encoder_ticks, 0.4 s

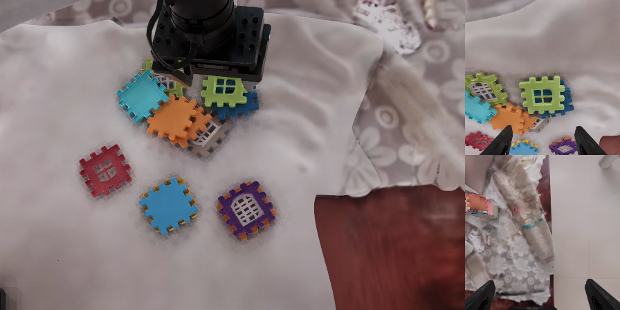R joints -12 76 98 -85 -7 -11, 270 -438 310, 45 2 -89, 1 -100 -2, 95. L joints -56 126 103 -69 4 -41, 222 47 60, -7 -1 -100, -27 -96 3, 66. Camera -118 13 711, 36 4 -93, -11 -99 -9
1909,2917,3159,1080,1969,1918,95,1411,3479,3220,1263,2096,1585,66

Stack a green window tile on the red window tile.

1909,2917,3159,1080,1969,1918,95,1425,3504,3269,1230,2112,1555,66
